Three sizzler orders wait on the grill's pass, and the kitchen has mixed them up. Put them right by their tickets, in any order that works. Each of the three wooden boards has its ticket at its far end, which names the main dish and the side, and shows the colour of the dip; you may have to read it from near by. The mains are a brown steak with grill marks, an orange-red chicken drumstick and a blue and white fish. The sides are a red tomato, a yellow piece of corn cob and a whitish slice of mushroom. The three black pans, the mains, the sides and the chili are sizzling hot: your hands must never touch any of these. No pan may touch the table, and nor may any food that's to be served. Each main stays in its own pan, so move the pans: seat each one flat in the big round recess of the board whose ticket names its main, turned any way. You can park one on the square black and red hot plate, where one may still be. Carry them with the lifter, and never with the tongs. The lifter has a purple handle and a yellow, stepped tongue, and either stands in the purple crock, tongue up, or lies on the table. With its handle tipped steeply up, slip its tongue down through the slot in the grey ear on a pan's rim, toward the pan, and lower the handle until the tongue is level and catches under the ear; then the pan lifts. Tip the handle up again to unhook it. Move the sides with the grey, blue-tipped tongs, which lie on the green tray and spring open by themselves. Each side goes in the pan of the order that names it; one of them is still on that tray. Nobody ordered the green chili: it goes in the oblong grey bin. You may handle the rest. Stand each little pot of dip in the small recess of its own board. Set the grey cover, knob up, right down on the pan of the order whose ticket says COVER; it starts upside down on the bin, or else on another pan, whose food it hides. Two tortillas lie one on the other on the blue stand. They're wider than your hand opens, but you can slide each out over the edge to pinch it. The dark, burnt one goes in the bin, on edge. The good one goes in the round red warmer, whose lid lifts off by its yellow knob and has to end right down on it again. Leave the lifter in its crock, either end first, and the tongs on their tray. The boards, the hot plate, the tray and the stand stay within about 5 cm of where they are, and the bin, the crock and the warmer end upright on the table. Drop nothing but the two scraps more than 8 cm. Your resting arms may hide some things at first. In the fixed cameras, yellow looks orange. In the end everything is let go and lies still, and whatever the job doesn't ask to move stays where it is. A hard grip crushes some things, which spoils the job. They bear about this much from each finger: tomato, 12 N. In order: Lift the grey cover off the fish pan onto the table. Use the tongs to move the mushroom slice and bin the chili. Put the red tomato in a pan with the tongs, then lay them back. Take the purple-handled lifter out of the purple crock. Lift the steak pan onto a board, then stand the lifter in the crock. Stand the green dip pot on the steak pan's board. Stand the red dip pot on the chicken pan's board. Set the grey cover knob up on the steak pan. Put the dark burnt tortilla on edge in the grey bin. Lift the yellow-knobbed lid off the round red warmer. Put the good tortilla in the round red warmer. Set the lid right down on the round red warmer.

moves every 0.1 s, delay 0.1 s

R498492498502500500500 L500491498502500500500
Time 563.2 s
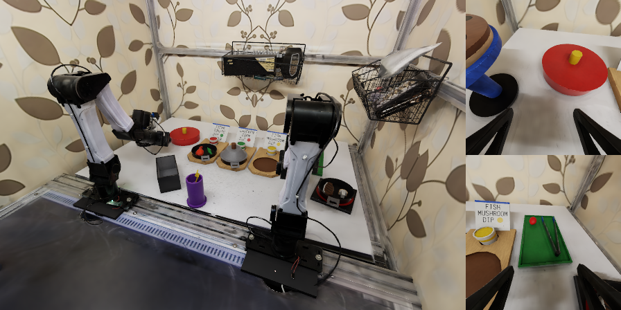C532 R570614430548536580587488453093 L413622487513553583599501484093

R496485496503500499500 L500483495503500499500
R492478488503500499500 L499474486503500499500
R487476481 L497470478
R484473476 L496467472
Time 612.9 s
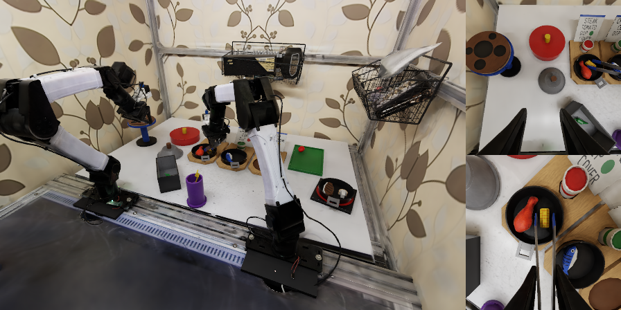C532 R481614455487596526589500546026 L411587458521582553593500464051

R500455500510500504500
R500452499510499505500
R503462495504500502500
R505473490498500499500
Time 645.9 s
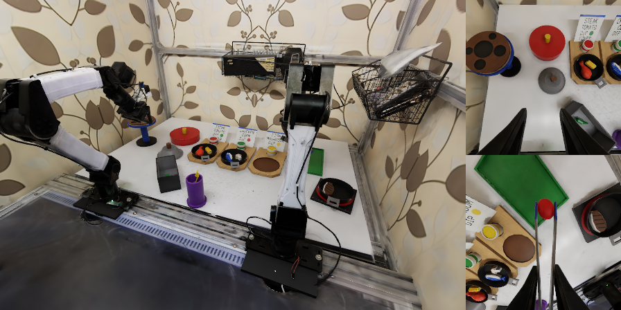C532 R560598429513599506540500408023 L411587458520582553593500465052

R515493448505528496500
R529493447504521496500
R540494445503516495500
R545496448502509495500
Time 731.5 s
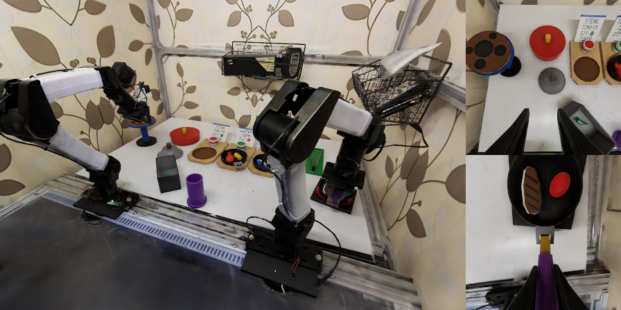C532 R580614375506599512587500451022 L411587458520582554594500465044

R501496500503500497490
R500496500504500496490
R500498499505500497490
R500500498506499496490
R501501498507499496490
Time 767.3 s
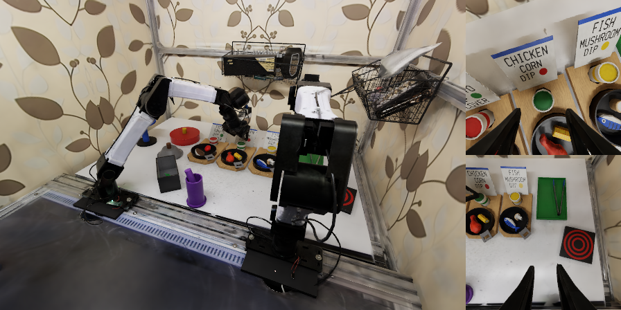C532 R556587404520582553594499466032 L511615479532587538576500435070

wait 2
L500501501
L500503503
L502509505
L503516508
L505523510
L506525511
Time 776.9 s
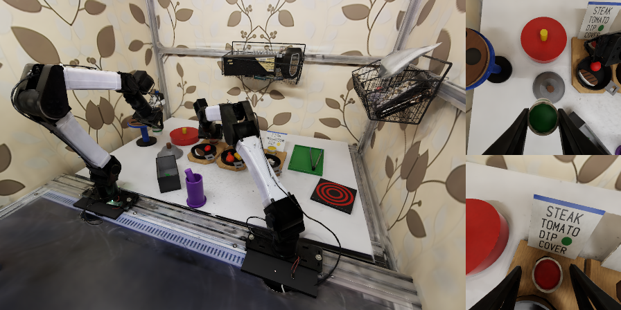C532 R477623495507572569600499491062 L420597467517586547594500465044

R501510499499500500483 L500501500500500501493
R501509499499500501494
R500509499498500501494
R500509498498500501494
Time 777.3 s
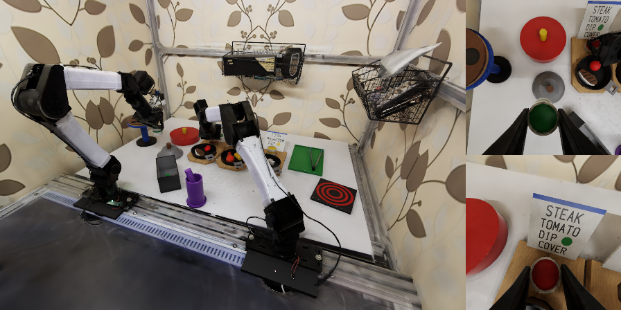C532 R477624495508571570600498491044 L420597466517587547594500465044

R501509498498500500504
R501509498
R501508498
R501508498
R501509498
R501509498
R501508498
R501508498
R501508498
R501508498
R501508498
R501508498
R501508498
R500494499500500502500
R499480501502500503500
R499469501504500504500
R499457502506500505500
R499446501507500505500
R499435500508500505500
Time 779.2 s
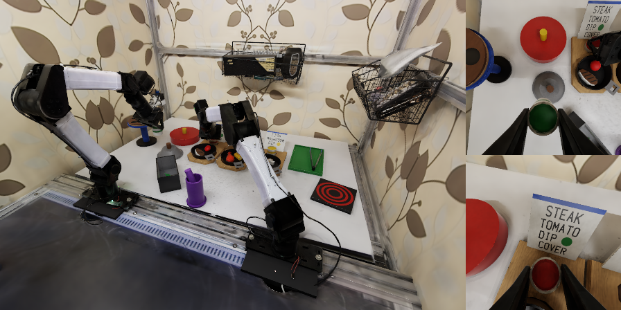C532 R477624495507571570600499491044 L420597466517587547594500465044

R501432496506500503500 L504499501500501500490
R503430492504500502500 L508498503500502500490
R513429483503501501500 L518494508500504499490
R521428476503502501500 L525489512500504499490
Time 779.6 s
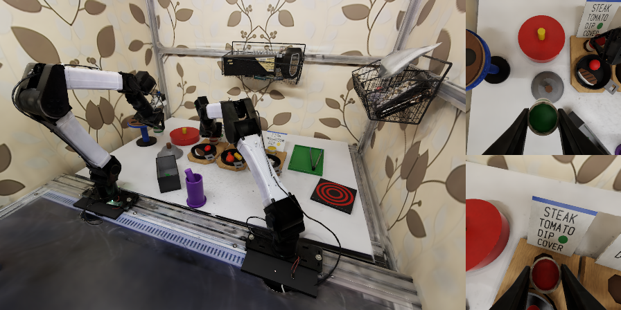C532 R478620493506573568600499492044 L421598467518587546593500464044

R537426463505504501500 L537484518501506499490
R548426456506505502500 L545483521501507499490
R554427454508506503500 L551487524501508500490
R553426458511506504500 L553492525500508500490
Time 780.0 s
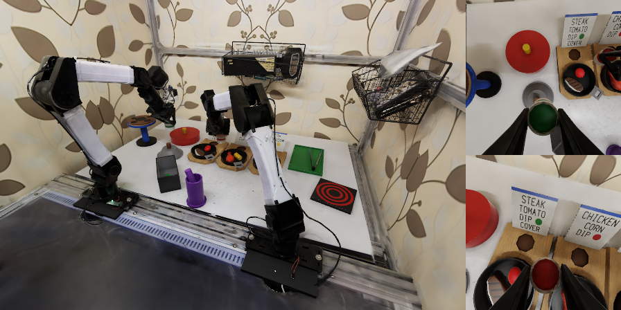C532 R490611479510578562599496489044 L435593473522587545590500455044

R551429459512506504500 L553503525500508500490
R549433457512505503500 L552511524500509500490
R549440455511504502500 L552523525500509500490
R551447453510504502500 L554530527501509499490
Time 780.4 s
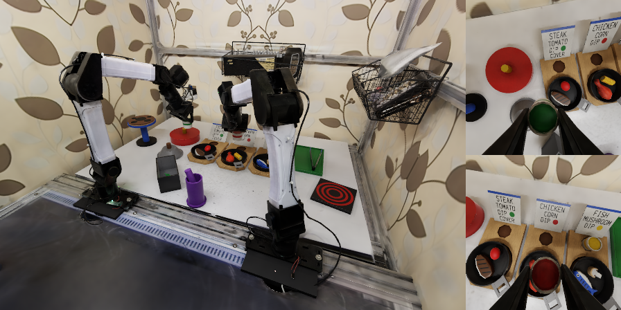C532 R509600463514576563598498481044 L453596480526588540584500446044

R553456452509504501500 L554535528503509498490
R553463452508504500500 L553536528503510497490
R552473451508503500500 L546531525504509497490
R552480450508503499500 L539526524505507496490
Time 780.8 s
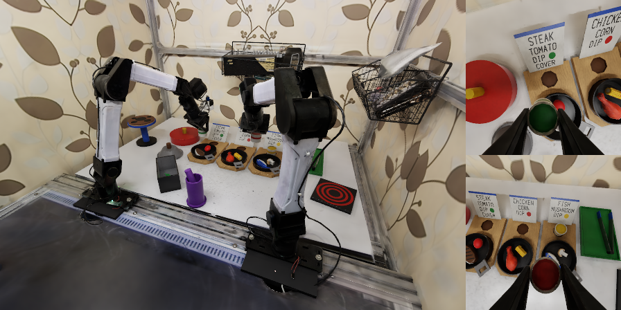C532 R528594446518575564597499474044 L468610487527589536580501440044

R552486450507502499500 L527520517504505496490
R551487452508502499500 L519517513504504496490
R547486457508501498500 L513513510503503496490
R543486460508499497500 L510512507503503497490
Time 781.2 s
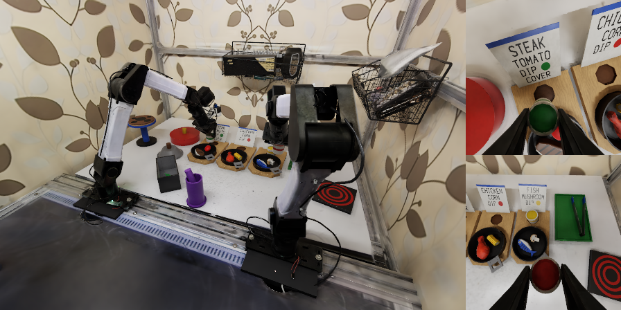C532 R548597427523575562594500466044 L475618491529588537578501437044

R533485469507498497500 L507512504502503498490
R526486475507496497500 L504513501501503499490
R515490485504495498500 L502512499
R508494491502494498500 L502510499499502500504
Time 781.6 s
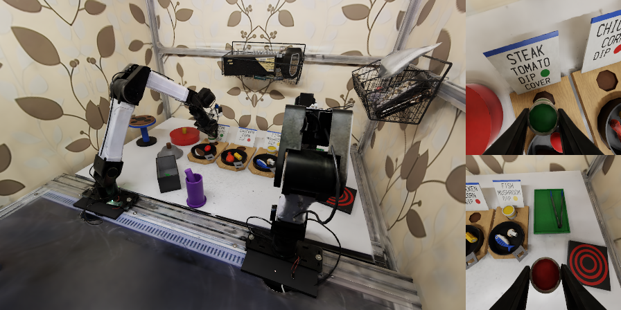C532 R562598415526574562592500461044 L477620493531587539577501437044

R501491498502495498500 L502509499499502500490
R498489500503495498500 L502508499499502500493
R497487501504496498500 L501506499499502500493
R498487501504497498500 L501504498499502500493
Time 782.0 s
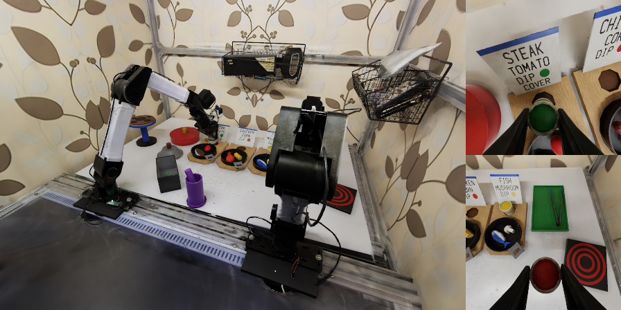C532 R563600413524575561593500464044 L477621493531587539577501436044

R499486501504498498500 L500502499
R499485501504499497500 L499502499
R500485501504499498500 L499502499
R500487501504499498500
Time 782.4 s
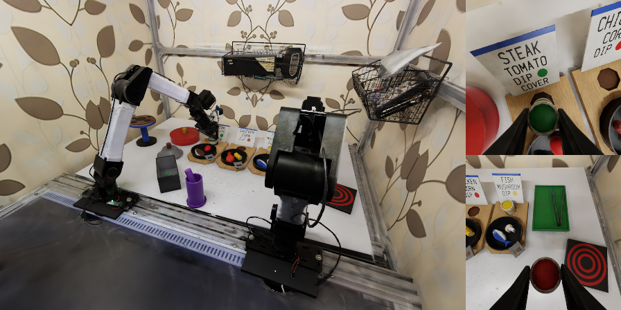C532 R563599413523575562594500465044 L477622493532587538576501435044

R501490502
R500493502
R500495502
R500496502
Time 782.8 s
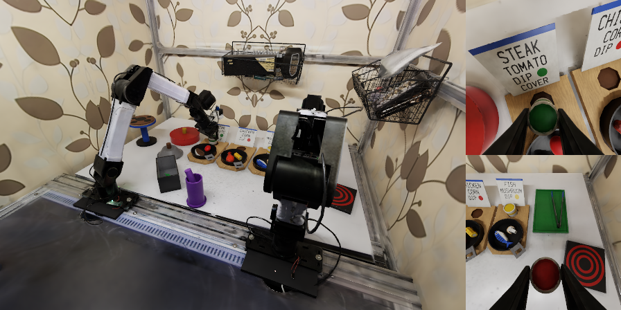C532 R562598413524573564594500466044 L477622493532587538576501435044

R500497501
hold
hold
hold
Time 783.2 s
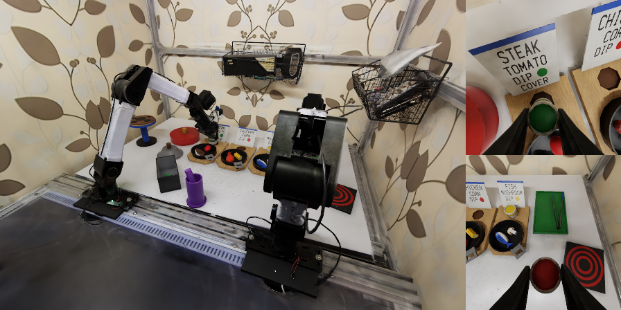C532 R563597414524573565594500466044 L477622493532587538576501435044

hold
L499500501
hold
L499501502
L500501502
L500502503
L501502503
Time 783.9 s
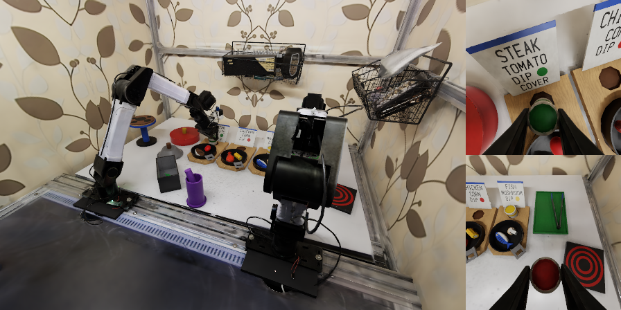C532 R563597414524573565594500466044 L477623492531587537576501435044

L502502504
L502503504
L502503504
L502505504
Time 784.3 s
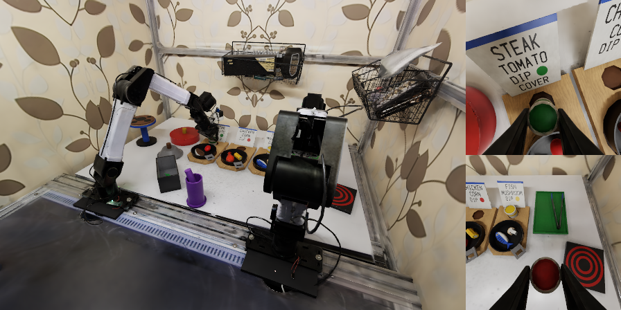C532 R563597414524573565594500466044 L477624493531588537576501435044

L501506503
L501507503
L500507502
L499507501
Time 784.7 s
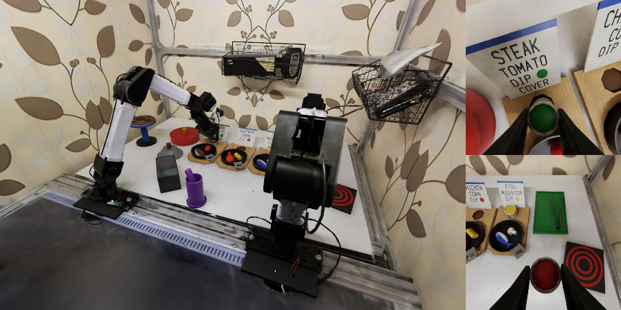C532 R563597414524573565594500466044 L478624493532587538576501435044

L499504500
L499503500
L499503500
L499502500
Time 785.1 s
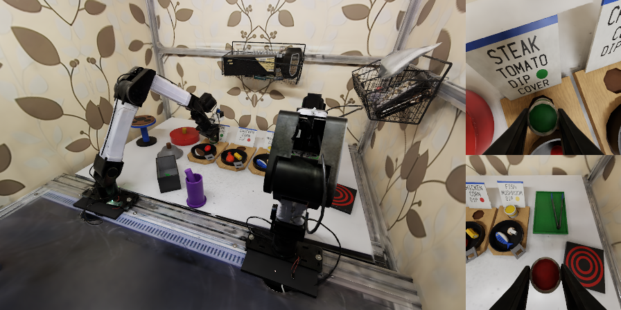C532 R563597414524573565594500466044 L478625493532587538576501435044

L498502500
L498502500
L498502500
L498502500
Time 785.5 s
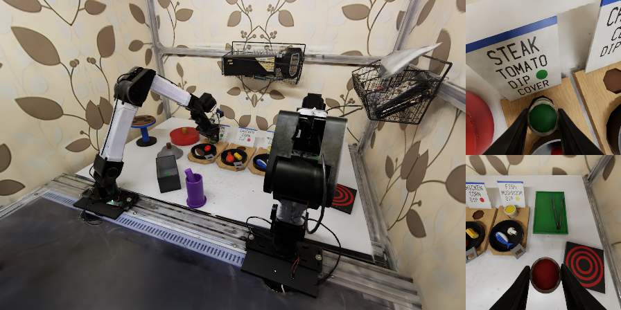C532 R563597414524573565594500466044 L478625494533587538575500434044

L498502500
L498502499
L498502499
R497500504 L498500500500499500524
R494500507 L499499500500499500524
R488499517 L500494501501499500515
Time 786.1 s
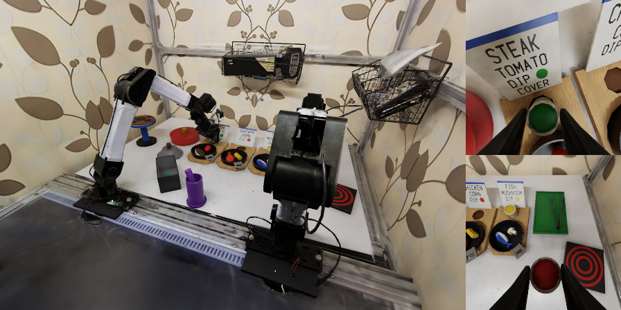C532 R562597414523572565594500466044 L478626493532587537575500434060

R483499526 L502486503
R476498539 L503470504505499496500
R473496548501505499500 L505455505507499494500
R469494557502506499500 L505443505509499493500
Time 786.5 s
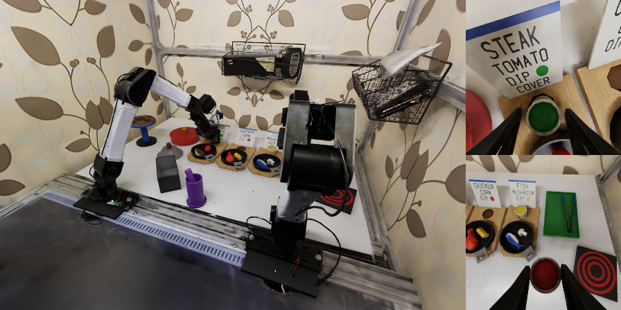C532 R554597422519575564596500471044 L477627493532587537575500434067

R467493561503507499500 L505432506510499492500
R467497562504508499500 L503441503505499495500
R467501562504508499500 L501454500500499500500
R467509561503508499500 L488453493499498500500
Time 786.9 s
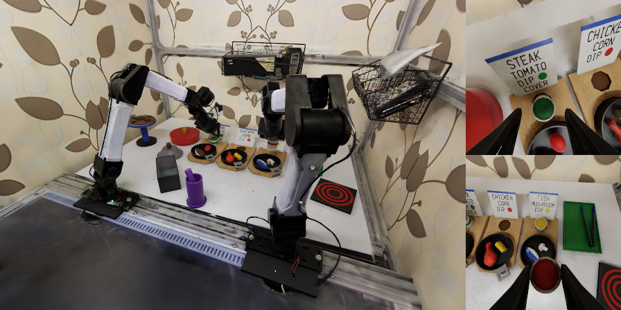C532 R539596441519575563596500472044 L478617494535585540575500434067

R466514560503507499500 L475448484500496500500
R465520559503507499500 L454450473501493499500
R465525558503506499500 L441449467504490497500
R466527556503506498500 L434454464505488496500
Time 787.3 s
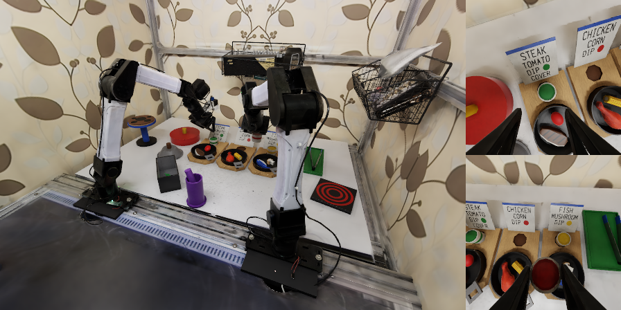C532 R526601461520575564596500470044 L469608488532586539577500436067

R467529554502506498500 L433459466506487496500
R474528544502505498500 L435462467506487496500
R480529534501505498500 L435465467506488497500
R491531517500505498500 L434466466505488497500
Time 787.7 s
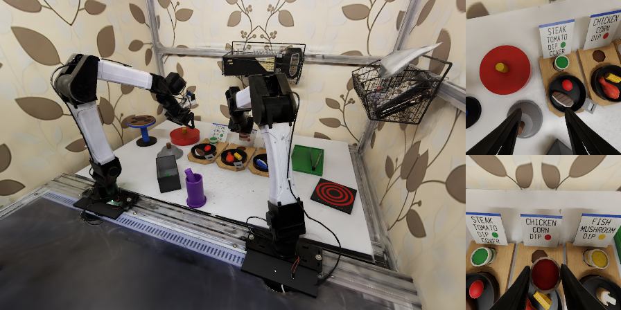C532 R514608478520573565595501469044 L447599476529584545584500446067

R498530510500504497500 L434468464505488498500
R501528504500504497500 L438471464504489498500
R502526503501503497500 L443475464503492499500
R502525501500503497500 L453480468502494500500
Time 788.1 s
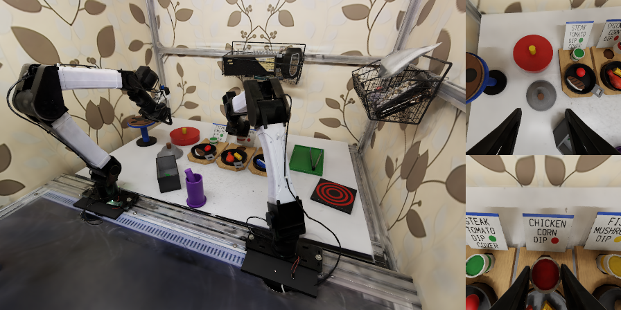C532 R512613482521573565595501468044 L425591467523581554591501460067

R502525499499503497500 L463485471501497500500
R503524498498503497500 L478493478498499500500
R503522497498503497500 L487499484496501500500
R503521496498503497500 L496500489497502500500
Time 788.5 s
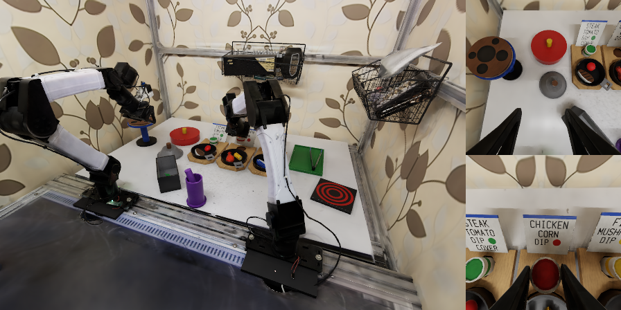C532 R512615483521572566595502468044 L412588460518581556594502467067

R503520496498503497500 L499498492
R503520496498503497500 L502495494
R502519495497502497500 L502493496
R501513496498501498500 L502492497
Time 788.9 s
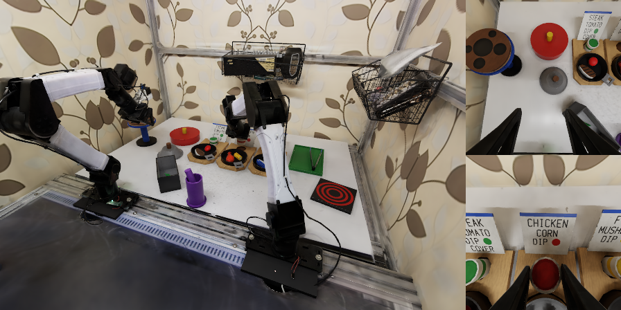C532 R513618483523572565594501466044 L411589459518583553594501466067

R500504498 L502492497
R500498500 L501492497
R500496501 L501492498
R500497501 L501492500
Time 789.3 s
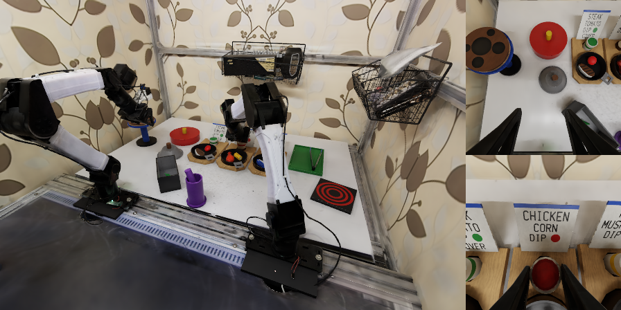C532 R513621482525573564594499465044 L411589458519583553594501465067

R500498500 L501494501
R500498500 L501496502
R500498500 L500497502
R500498500 L500498501
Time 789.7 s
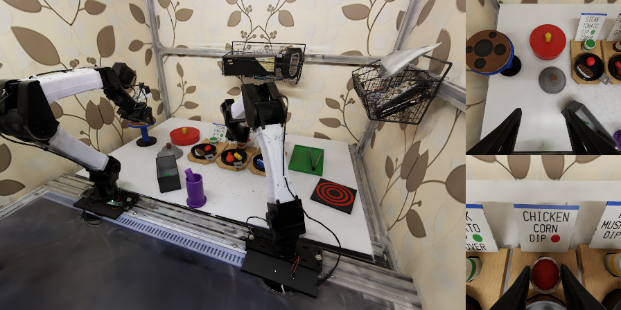C532 R513620482525573564594499465044 L411588458519582553594501465067

R500498500 L500498501
R500498500
hold
hold
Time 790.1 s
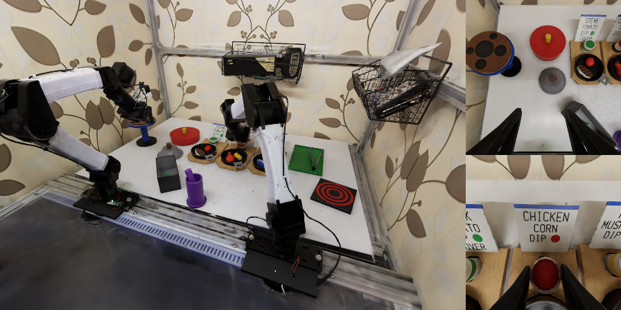C532 R513620482525573564594499465044 L411587458520582554594501465067

R500498500
R499498499
R499499498
R499499497
R499498496
R498496498
R498493500
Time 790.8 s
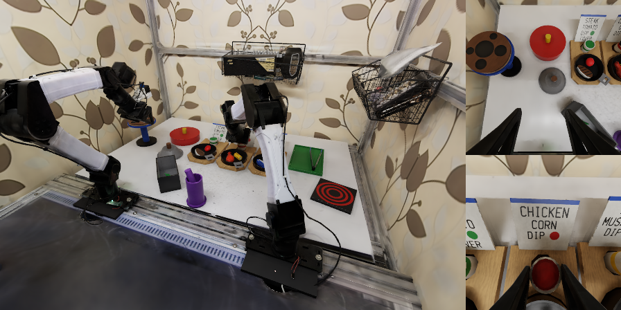C532 R513622480525574563594497465044 L411587458520582554594501465067

R497491501
R497491501
R497491501
R498491501
R499492501
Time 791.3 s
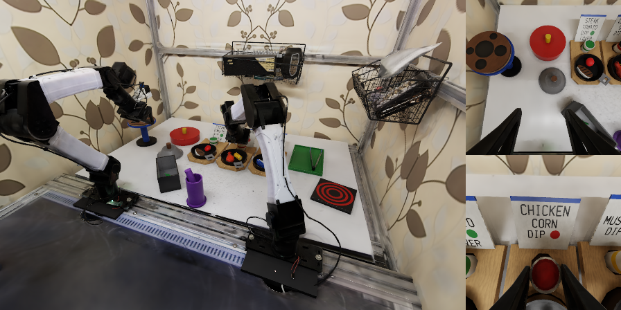C532 R513622480525574563594498466044 L411587458520582554594501465067

R500494501
R500497500
hold
R500502499
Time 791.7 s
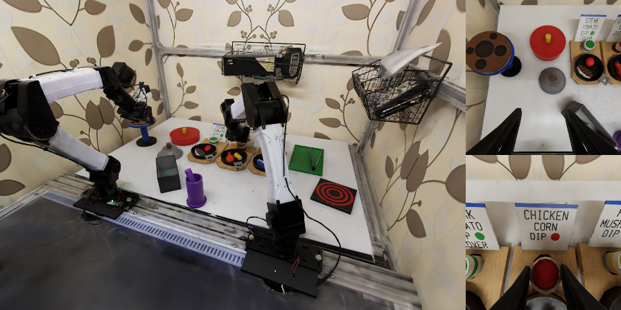C532 R512620481524573564594499466044 L411587458520582554594501465067

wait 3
R500502500
R500503500
R500504500
R500506500
R500508501
R500509501
R499510502
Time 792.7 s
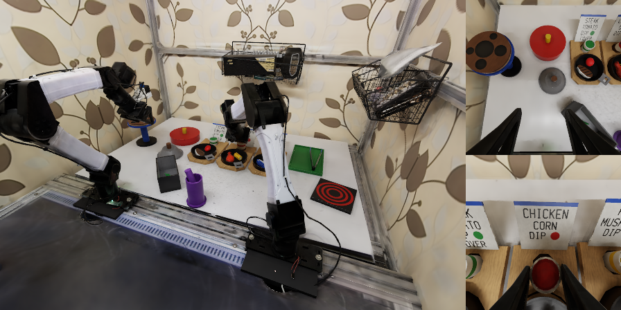C532 R512621481524573564594499465044 L411587458520582554594501465067

R500512501
R500512501
R500513500
R500512500
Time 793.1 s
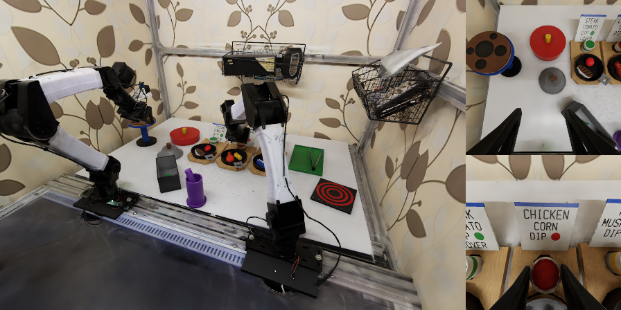C532 R512621481524572565594500465044 L411587458520582554594501465067

R500512500
R500512500
R500512500
R500512500
R500512500
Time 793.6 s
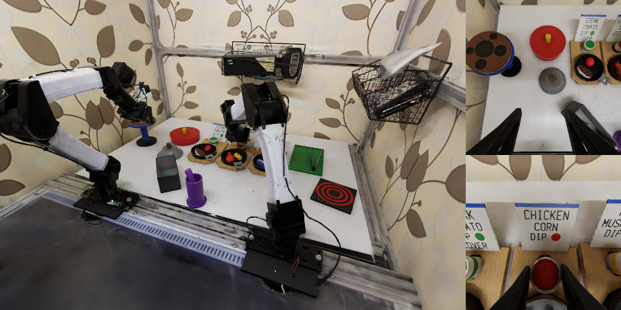C532 R512621481524572565594500465044 L411587458520582554594501465067

R500511499
R500507500
hold
hold
